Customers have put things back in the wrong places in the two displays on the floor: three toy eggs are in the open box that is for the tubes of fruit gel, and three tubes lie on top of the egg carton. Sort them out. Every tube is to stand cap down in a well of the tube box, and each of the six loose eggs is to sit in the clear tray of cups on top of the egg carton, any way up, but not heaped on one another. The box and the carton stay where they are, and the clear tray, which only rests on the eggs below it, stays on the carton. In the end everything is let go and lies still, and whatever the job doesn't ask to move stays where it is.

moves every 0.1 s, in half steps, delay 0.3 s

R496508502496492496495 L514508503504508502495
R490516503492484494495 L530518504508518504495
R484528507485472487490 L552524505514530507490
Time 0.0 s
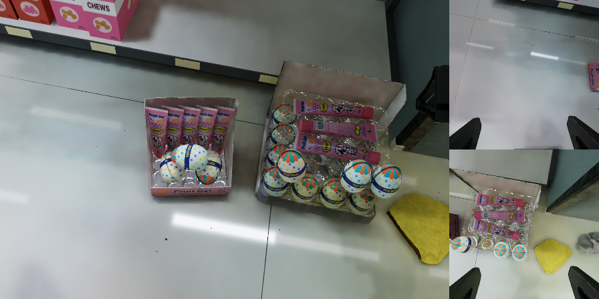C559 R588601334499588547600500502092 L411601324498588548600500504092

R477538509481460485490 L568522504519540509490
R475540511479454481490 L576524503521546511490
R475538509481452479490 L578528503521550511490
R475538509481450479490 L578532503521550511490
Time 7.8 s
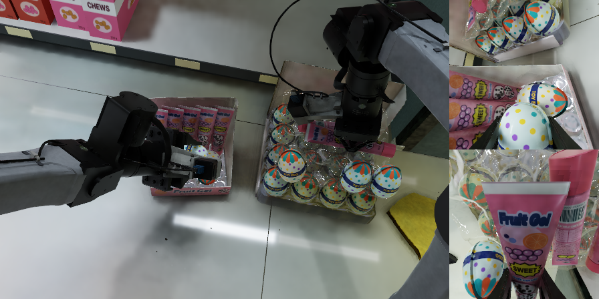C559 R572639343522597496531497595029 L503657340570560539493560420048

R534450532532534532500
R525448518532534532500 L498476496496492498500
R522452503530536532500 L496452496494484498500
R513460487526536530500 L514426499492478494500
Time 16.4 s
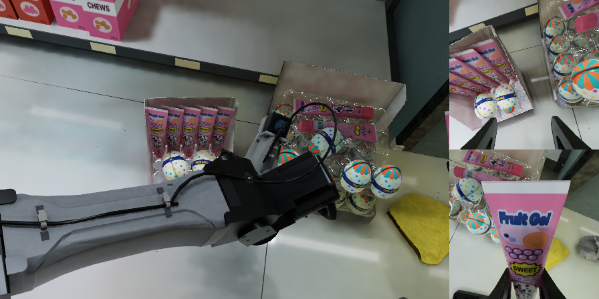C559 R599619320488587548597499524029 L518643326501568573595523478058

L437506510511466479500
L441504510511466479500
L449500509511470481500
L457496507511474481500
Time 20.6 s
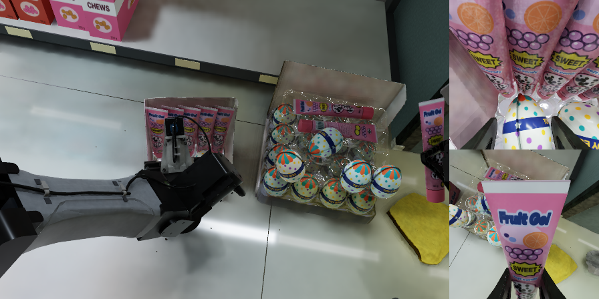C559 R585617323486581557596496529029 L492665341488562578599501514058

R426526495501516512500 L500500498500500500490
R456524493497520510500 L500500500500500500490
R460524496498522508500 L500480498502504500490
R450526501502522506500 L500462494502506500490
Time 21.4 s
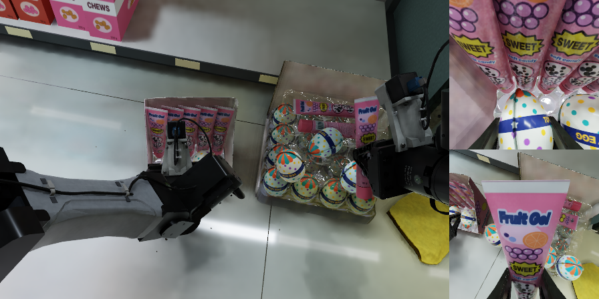C559 R560618323478574564596503529029 L491667340489564576599504511049

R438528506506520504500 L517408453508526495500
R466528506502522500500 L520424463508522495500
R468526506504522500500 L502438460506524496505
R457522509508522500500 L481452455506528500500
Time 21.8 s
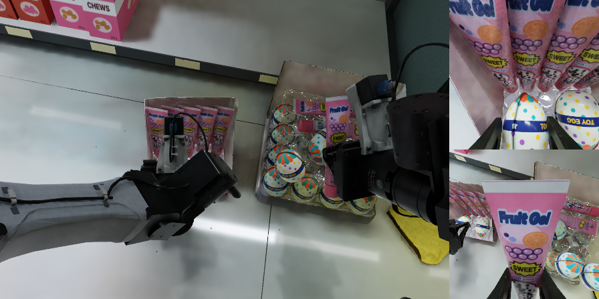C559 R549618323477570568596506527029 L491659337494563577600504505046

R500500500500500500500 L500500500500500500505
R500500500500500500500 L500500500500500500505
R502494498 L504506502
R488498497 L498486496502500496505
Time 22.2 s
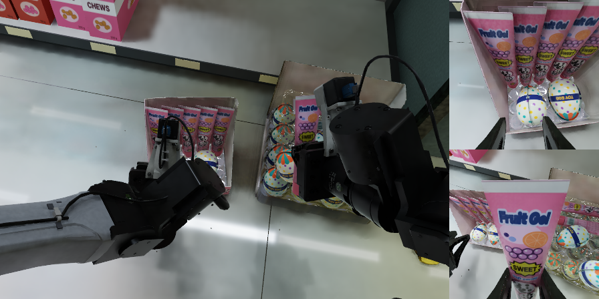C559 R538619323477567570597508524029 L489651332503561579600503494039

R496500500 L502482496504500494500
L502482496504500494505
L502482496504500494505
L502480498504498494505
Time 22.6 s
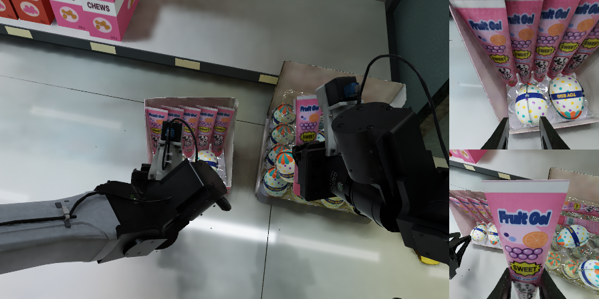C559 R540618323476567571597509524029 L490654332501563578600506494033

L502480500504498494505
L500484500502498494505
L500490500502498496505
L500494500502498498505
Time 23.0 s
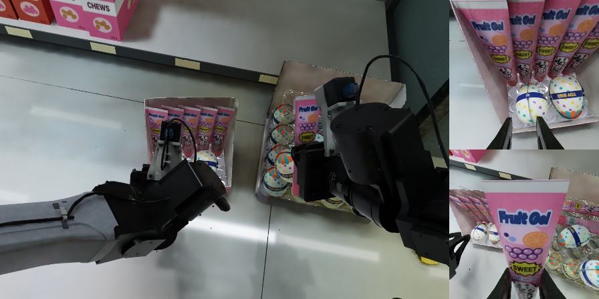C559 R539619323476567570596509525029 L490653332501562578600505495025

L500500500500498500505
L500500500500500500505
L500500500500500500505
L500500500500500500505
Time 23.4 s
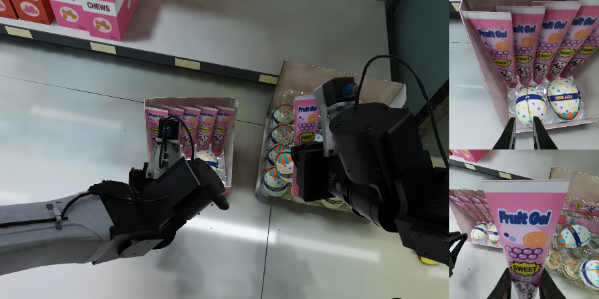C559 R539619323476567571597508525029 L490652332502562579600504495019

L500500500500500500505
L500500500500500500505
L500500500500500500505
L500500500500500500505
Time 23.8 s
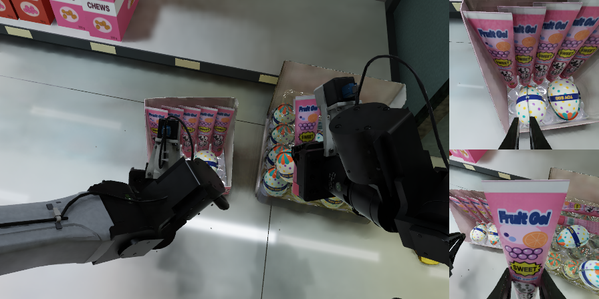C559 R539619323477567571597508524029 L490652332502562579600503495011

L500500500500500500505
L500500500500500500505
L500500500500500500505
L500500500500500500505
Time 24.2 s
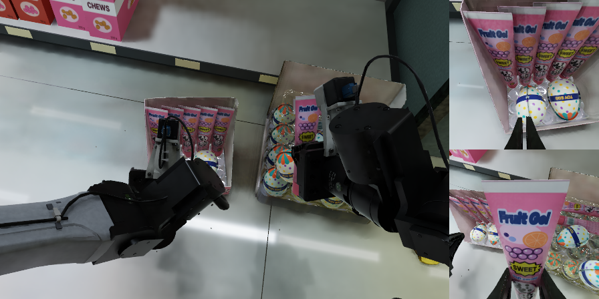C559 R539619323477567571597508524029 L490652332502562579600503495005

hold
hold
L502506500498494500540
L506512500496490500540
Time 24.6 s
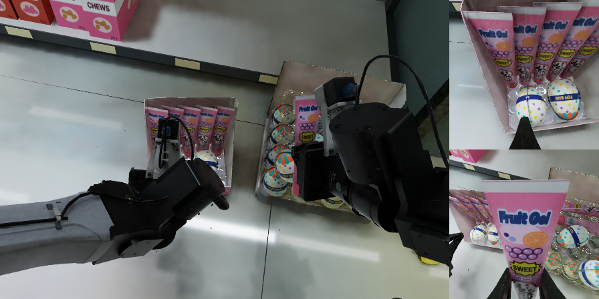C559 R539618323477567571597508524029 L490652332502562579600503495000

L512516501496484500537
L522516505498482498519
L522512507500486496509
L520510507500486494500
L518510507498486496500
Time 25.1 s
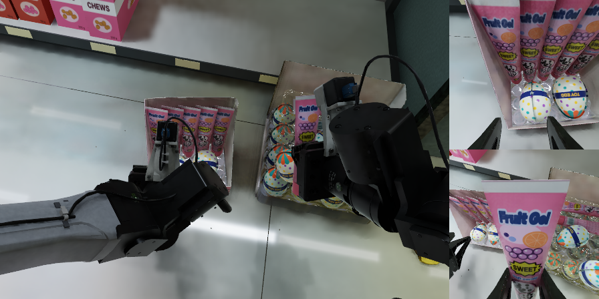C559 R539618323477567571597508524029 L489654331496564577600506500053

L520510505498488496500
L520512505498488496500
L520514505498486498500
L520512507500488498500
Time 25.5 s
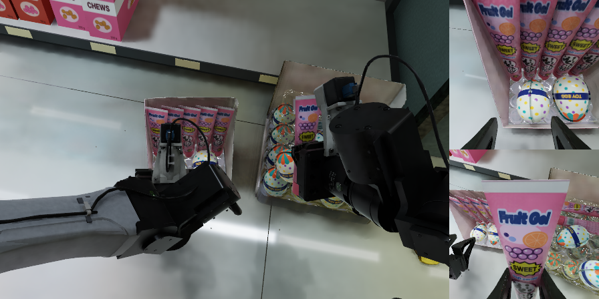C559 R539618323477567571597508524029 L490656331491565575600505508058

L518508507500492496500
L514504505
L512502505
L512504505
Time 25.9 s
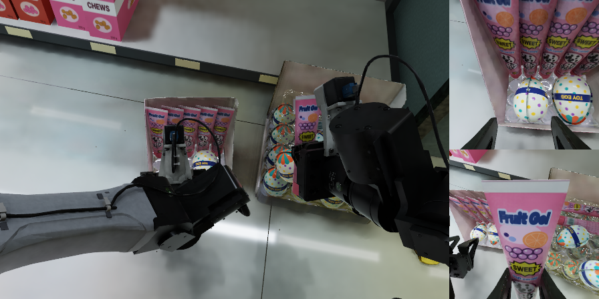C559 R539618323477567571597508524029 L491658331487566574599504513058

L512504505
L510504505
L506504502
hold
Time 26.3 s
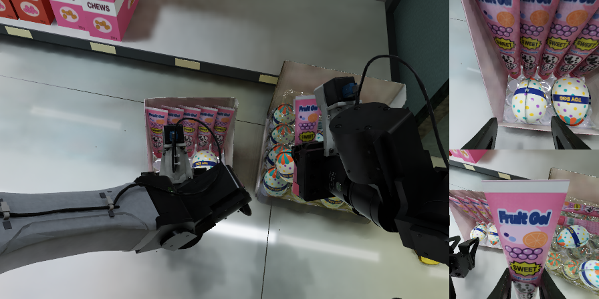C559 R539618323477567571597508524029 L492658331487566574599503515058

hold
hold
hold
L500504504500500502500
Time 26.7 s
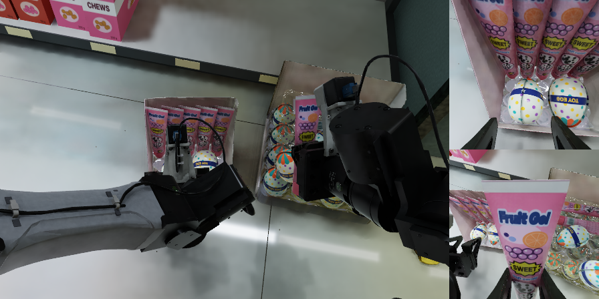C559 R539618323477567571597508524029 L493658332487566574599503514058

L502508508500500504500
L496518528
L491526548
L489530545
L484534533496502506500
L491534517496506506500
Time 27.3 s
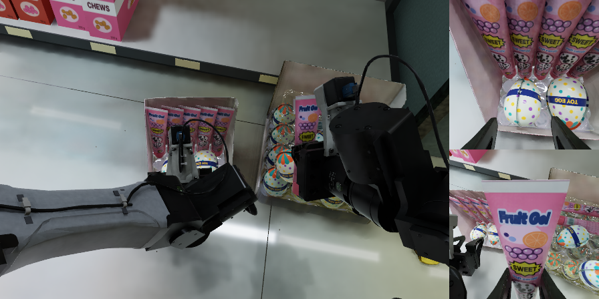C559 R539618323477567571597508524029 L494660334487565575599503515058

L491536509496506504500
L488532503494504504500
L482532497492504505500
L482528495492502505500
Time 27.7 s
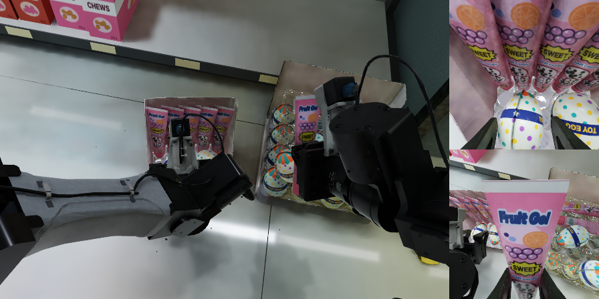C559 R539618323477567571597508524029 L494663339487564576599503515058

L482526495492502505500
L482526495492502505500
L482524495492502505500
L484520497494502504500
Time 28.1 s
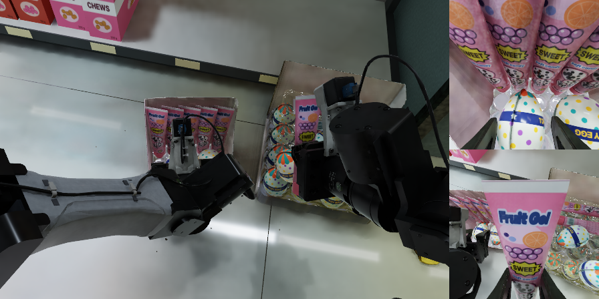C559 R539618323477567571597508524029 L494664340487563576599502515058

L490512497
L498506500498502502495
L500500500500502500495
L502498500500500500490
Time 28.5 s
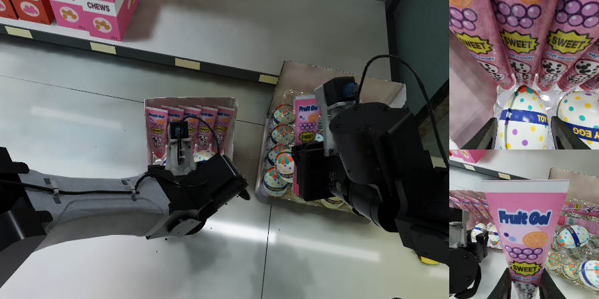C559 R539618323477567571597508524029 L492667339486566574599505514058

L500498500500500500490
L500498500500500500490
L500498500500500500490
L500498500500500500495
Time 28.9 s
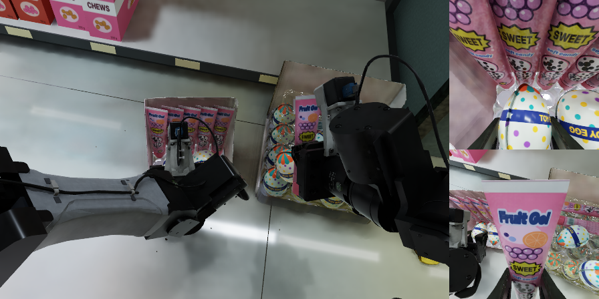C559 R539618323477567571597508524029 L492667339487566574599505513049

L500498500500500500495
L500472496500502500495
L500444492500506498505
L506422472502514496500
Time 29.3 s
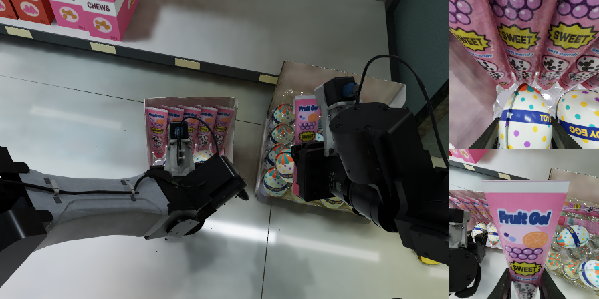C559 R539618323477567571597508524029 L492667339487566574599505513048

L515408457504522492500
L517406449507526490500
R480506503504502502500 L500422440506534492500
R462510506508502504500 L478436439506538494500
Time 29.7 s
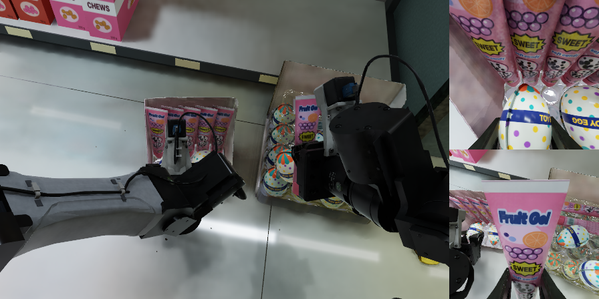C559 R539618323477567571597508524029 L490662337487567573599508510048

R462516506506506502500 L473448448506536496500
R462530506504510500500 L464454464508534496500
R453536509506514500500 L449464477508534496500
R443540511510514501500 L433468480508536498500
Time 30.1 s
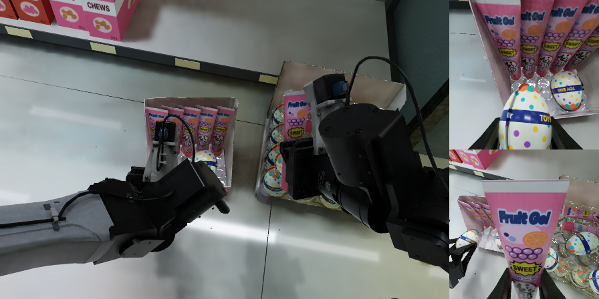C559 R534617324473563573596510527029 L488652328501566576600504496048

R470542506506516496500 L451472489506528498500
R472544506506516496500 L457474487506530500500
R463538510508516500500 L451478487506532498500
R449544511510516501500 L435474486508536496500
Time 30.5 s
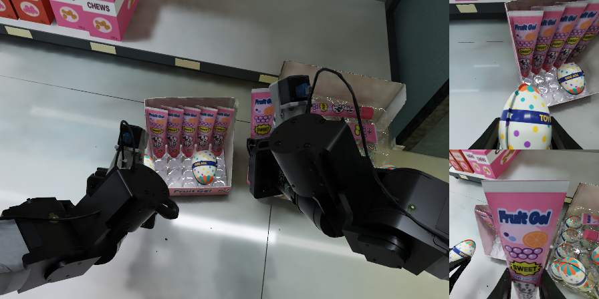C559 R522618325471557577595512527029 L477647324513562577598501482048

R469542508506514496500 L461472488508532496500
R467536510508516498500 L479478485508532498500
R457528511512516501500 L483488483504530500500
R443530513514514501500 L473490484504528498500
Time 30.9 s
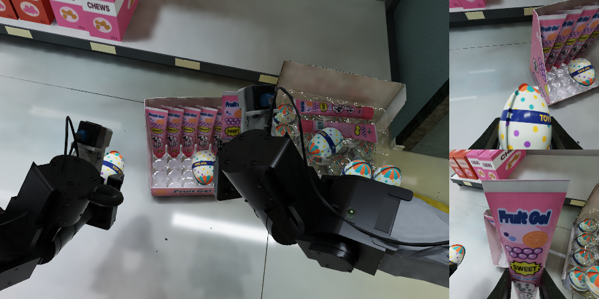C559 R510622327473552581596513524029 L464642323523559577596500471048

R439528516516514503500 L489488487504524498500
R437522518520516505500 L507492488502520498500
R441524518520516503500 L517496489500516498500
R460544526524516495500 L511496491500510498500
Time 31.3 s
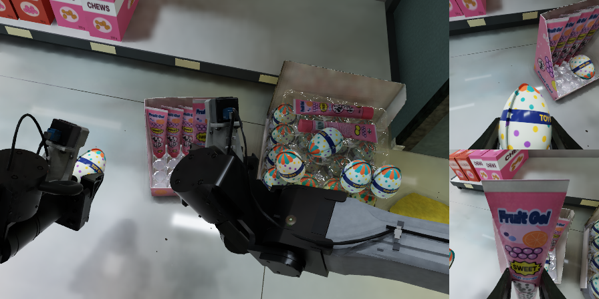C559 R499627328475546585597514522029 L458641323529558576593501463049

R482558537531518492500 L508494495502506498500
R502562532527516482500 L506494496
R528584528520514467500 L504494496
R538584528518512467500 L504494498
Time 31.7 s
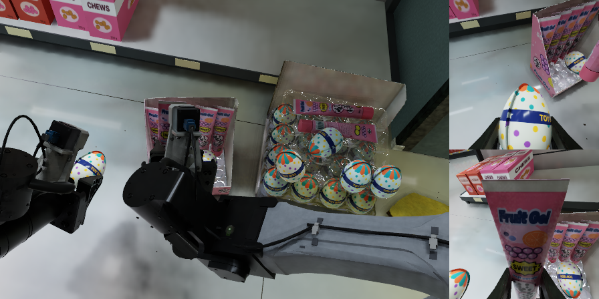C559 R486629333475530592596522518029 L460641321533559574591502458049

R540576529516510467500 L504496498
R540574527510510467500
R541564525506508468500
R535552522504506474500
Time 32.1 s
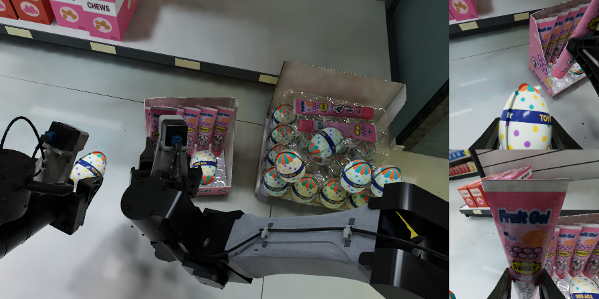C559 R485637336480518596597517517029 L460641321534558574590501457048

R531546522501506478500
R529544522499506482500
R527544520497504484500
R523540519497504486500
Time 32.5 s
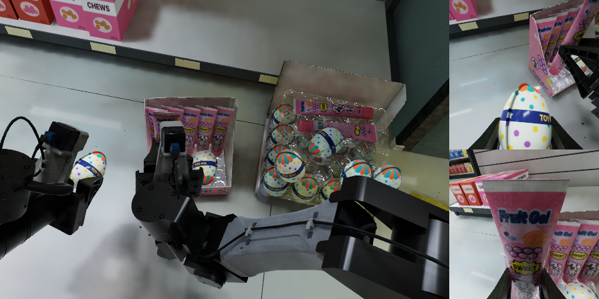C559 R487642339482515597598510516029 L460641321534558574590501457049

R521538519497502488500
R517536517497502490500
R515530513497500490500
R513526509496500492500
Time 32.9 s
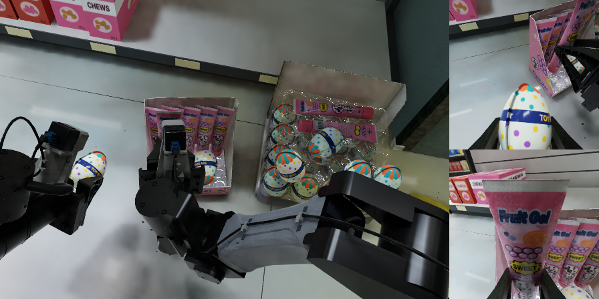C559 R488645342485515598599506514029 L460641321534558574590501457049

R512522507496500492500
R512522507496500492500
R512522507496500492500
R512522507496500492500
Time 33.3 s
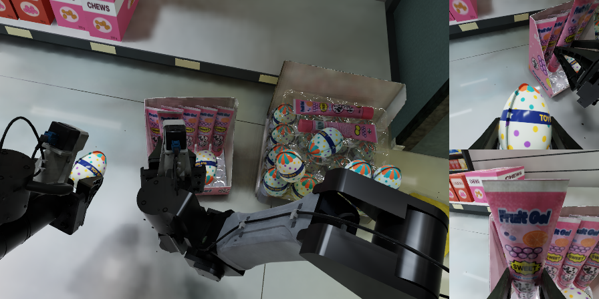C559 R489646343486516598599505514029 L460641321534557574590501457049

R512520505496500494500
R508518502498500494500
R508514498
R506512498
R504504498
hold
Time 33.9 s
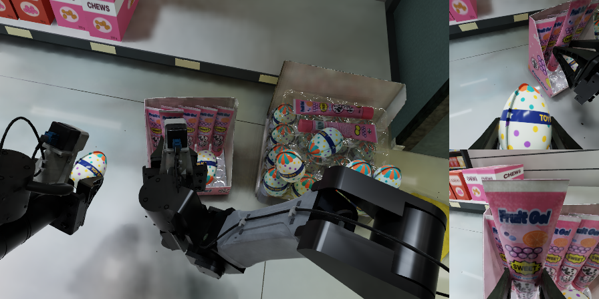C559 R490647344486517598599503514029 L460641321534557574590501457049

hold
hold
hold
R503502510
R507506520500504500500
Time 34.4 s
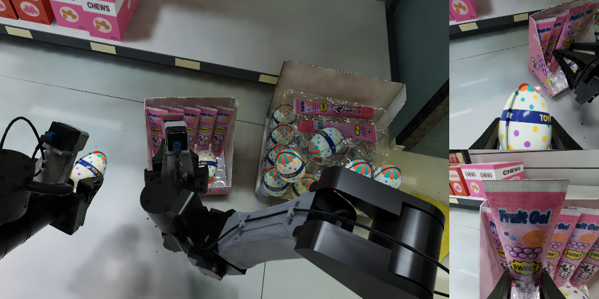C559 R490648344486517598599502514029 L460641321534557574590501457049

R505512518
R499514510
R492508504
R490506501
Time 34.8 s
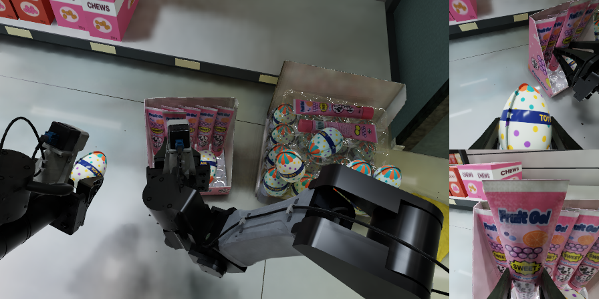C559 R491649345488517598599502512029 L460641321534557574590501457049

R492508502
R492510502
R492510502
R492514502
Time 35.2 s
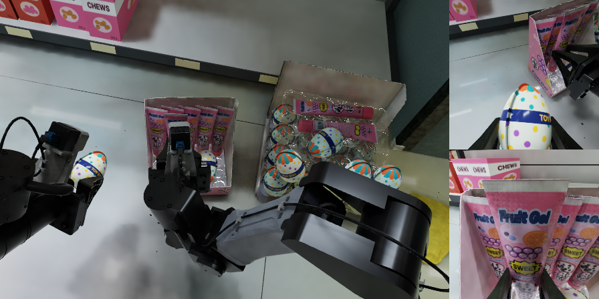C559 R492653346488518598599501512029 L460641321534557574590501457049

R492514502
R492518502
R494514502
R494510502
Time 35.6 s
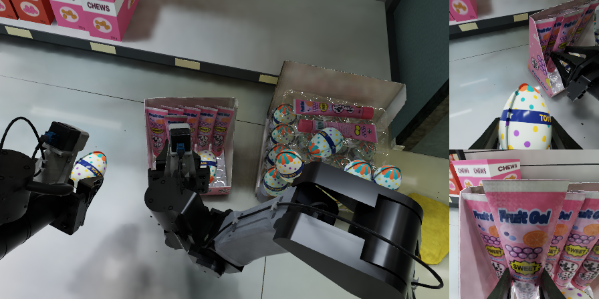C559 R491654346488517598599502512029 L460641321534557574590501457049

R494504502
R494500502
R494500502
R494500502
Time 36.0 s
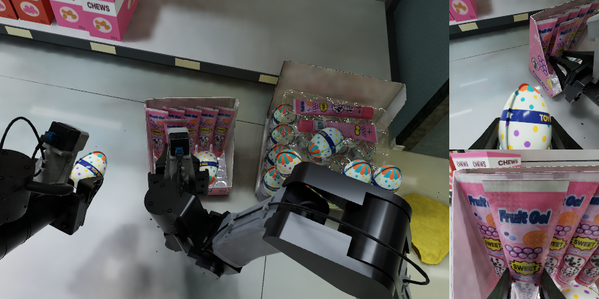C559 R491656346488517598599502512029 L460641321534557574590501457049

R494500502
R494500502
R496500502
hold
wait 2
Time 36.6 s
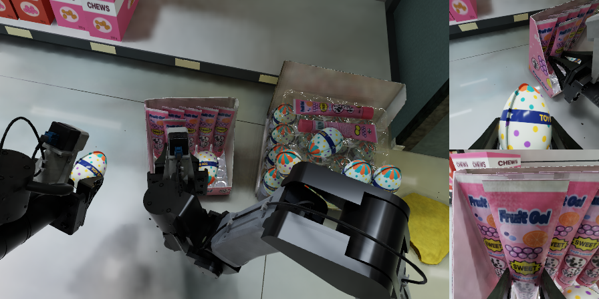C559 R491656346488517598599502512029 L460641321534557574590501457049

R498500500500500500517
R498500500500500500517
R500498498500500502510
R498494500
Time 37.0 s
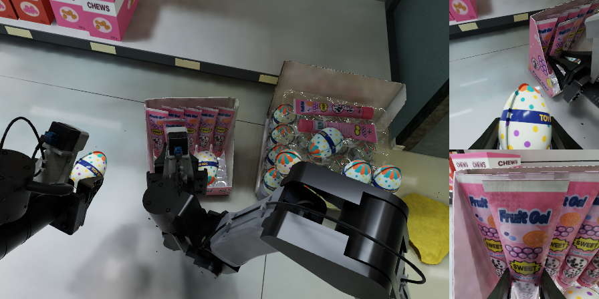C559 R491656346488517598599502512031 L460641321534557574590501457049

R500494500
R500494500
R501486478492502502500
R505478456486502499500
R512452439482506507500
R517430427479510517500
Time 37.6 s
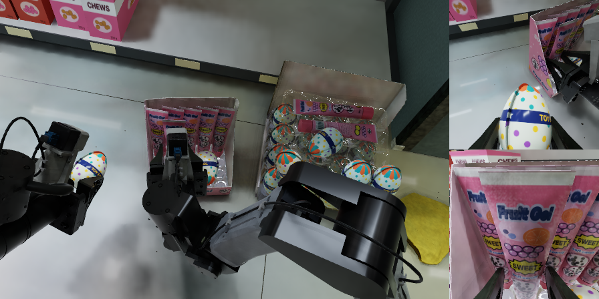C559 R491658346489519597599499512044 L460641321534557574590501457049

R511434449489510523500
R516440461488514531500
R530458462483514521500
R526464466483512521500
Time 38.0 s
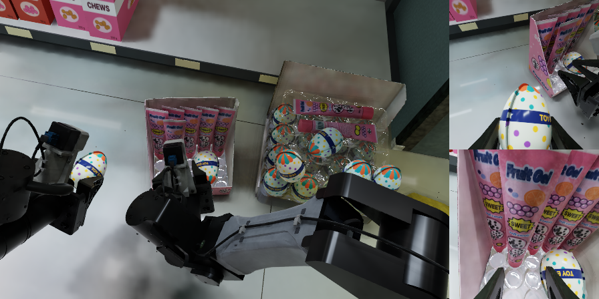C559 R494657335493536593599490512044 L460641321534557574590501457049

R511468481484510527500
R510482493485508523500
R514494497485506517500
R512494501485504515500
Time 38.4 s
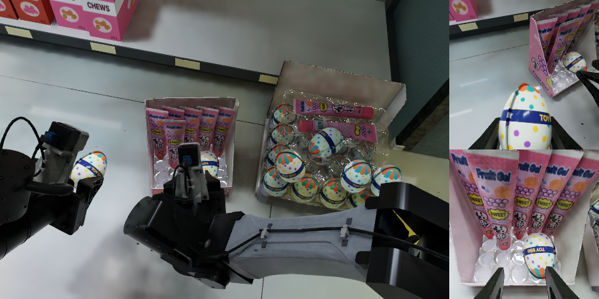C559 R501655330499546589599490506044 L460641321534557574590501457049

R512490505489504513500
R510488507493504512519
R510490507493504510519
R512492507494504508509
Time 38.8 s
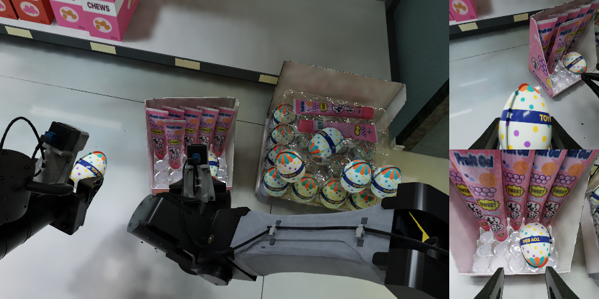C559 R503657329499554584600494505044 L460641321534557574590501457049

R513492509494504508500
R509490509496504508500
R508486506498502508500
R504484504500502508500
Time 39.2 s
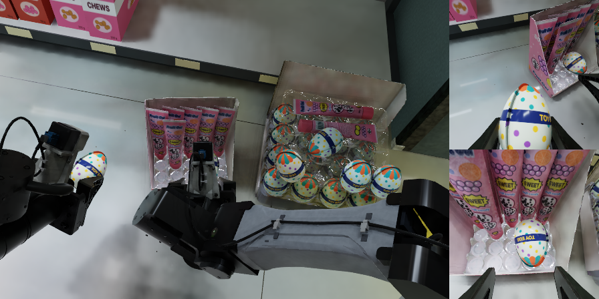C559 R505659329500558581600495504062 L460641321534557574590501457049

R504482504502502506500
R504480504502502506500
R504480504502502506500
R504480504502502506500
